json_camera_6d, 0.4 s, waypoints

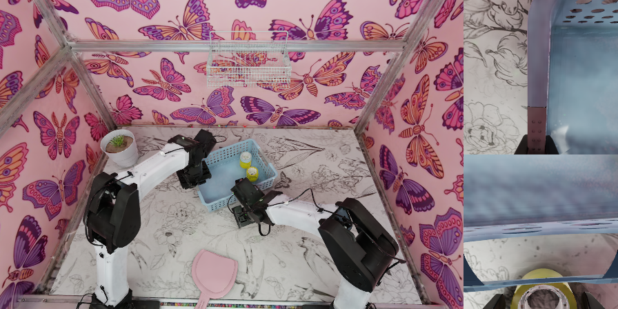R 53 210 848, -14 28 95, 92 -31 23, 61. L -131 104 855, -8 47 88, 90 -34 26, 12. Camera 815, -1 -62 -79
{"right": {"position": [0.053, 0.210, 0.848], "rotation": [-0.355, -0.910, 0.216, 0.925, -0.307, 0.225], "gripper": 0.061}, "left": {"position": [-0.131, 0.104, 0.855], "rotation": [-0.424, -0.816, 0.394, 0.902, -0.342, 0.263], "gripper": 0.012}}

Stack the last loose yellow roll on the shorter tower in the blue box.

{"right": {"position": [0.056, 0.217, 0.851], "rotation": [-0.354, -0.909, 0.220, 0.925, -0.304, 0.228], "gripper": 0.062}, "left": {"position": [-0.131, 0.104, 0.855], "rotation": [-0.424, -0.815, 0.395, 0.902, -0.342, 0.263], "gripper": 0.000}}
